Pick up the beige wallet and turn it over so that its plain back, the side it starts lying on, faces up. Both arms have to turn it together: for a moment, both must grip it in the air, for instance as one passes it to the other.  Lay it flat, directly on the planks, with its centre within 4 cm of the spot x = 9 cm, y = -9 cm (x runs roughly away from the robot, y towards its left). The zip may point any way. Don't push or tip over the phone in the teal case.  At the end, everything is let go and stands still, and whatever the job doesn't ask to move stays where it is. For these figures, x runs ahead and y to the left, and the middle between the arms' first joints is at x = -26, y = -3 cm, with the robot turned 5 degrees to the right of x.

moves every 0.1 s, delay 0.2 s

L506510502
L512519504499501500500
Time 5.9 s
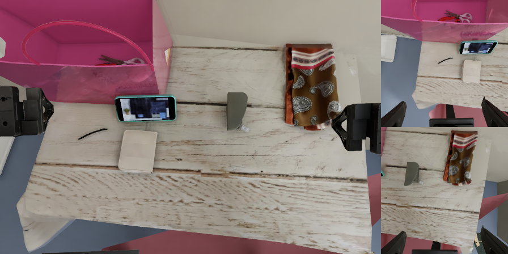C570 R568603289497588547600501505092 L430603295500589546600500501092

L518527506
L520528505501501501500
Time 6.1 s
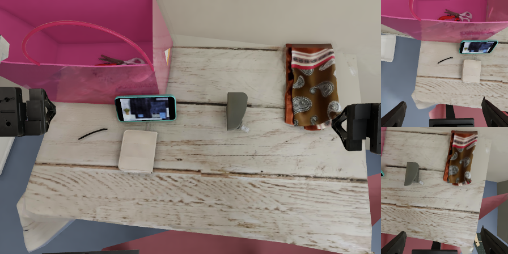C570 R568603289497588547600501505092 L433608296501590543600499499092

L520527504
L519528504501499501500
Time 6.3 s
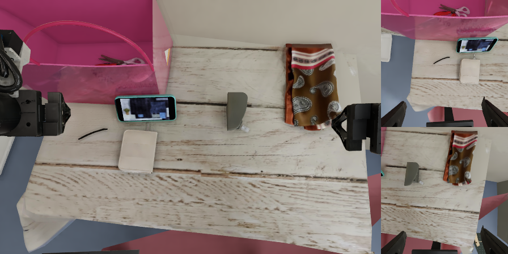C570 R568603289497588547600501505092 L436613298502590543600499498092

L519528505501499501500
L519529505
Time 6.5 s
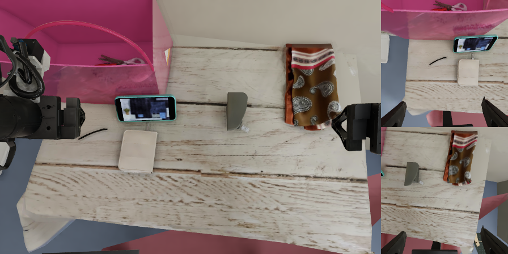C570 R568603289497588547600501505092 L439619299502591542600499496092

L519529505501499500500
L519529505
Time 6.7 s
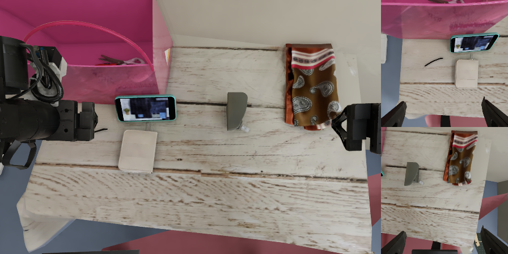C570 R568603289497588547600501505092 L444627300503591541600499495092

L519528506501499500500
L520530506500499501500
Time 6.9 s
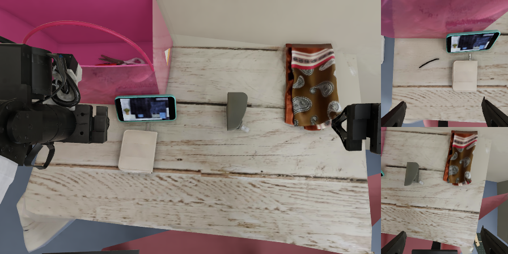C570 R568603289497588547600501505092 L448632301503591541600499494092

L520532507500499501500
L518535507498499501500
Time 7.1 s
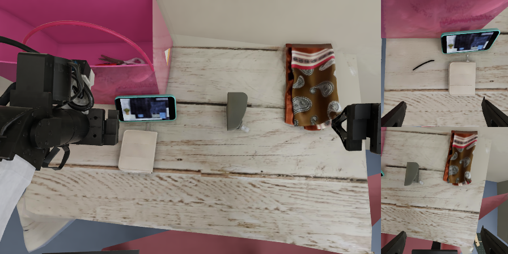C570 R568603289497588547600501505092 L451637302504591542600499493092

L517536505
L516535505499499501500
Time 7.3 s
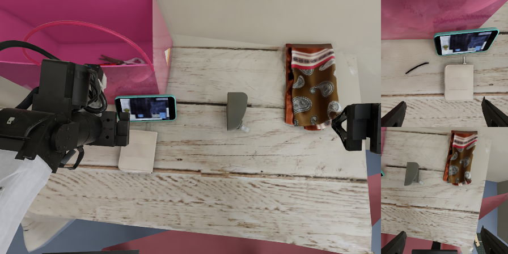C570 R568603289497588547600501505092 L455643303504591541600499493092

L515532504
L508520502
